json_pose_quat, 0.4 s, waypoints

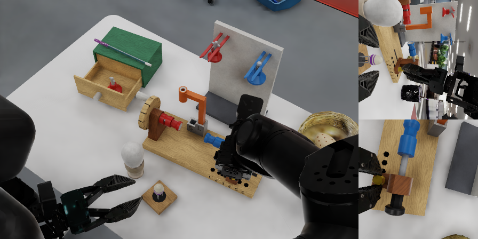R 497 -141 61, 30 10 -95, 31 -95 0, 16. L 312 12 84, 86 -50 -10, -50 -87 1, 41. Camera 18 -325 967, 47 34 -81, 59 -81 0
{"right": {"position": [0.497, -0.141, 0.061], "rotation": [0.027, -0.975, -0.153, -0.156], "gripper": 0.016}, "left": {"position": [0.312, 0.012, 0.084], "rotation": [0.175, 0.716, -0.188, 0.649], "gripper": 0.041}}

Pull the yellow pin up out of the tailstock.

{"right": {"position": [0.497, -0.141, 0.059], "rotation": [0.023, -0.975, -0.153, -0.160], "gripper": 0.030}, "left": {"position": [0.312, 0.020, 0.098], "rotation": [0.176, 0.710, -0.210, 0.649], "gripper": 0.042}}
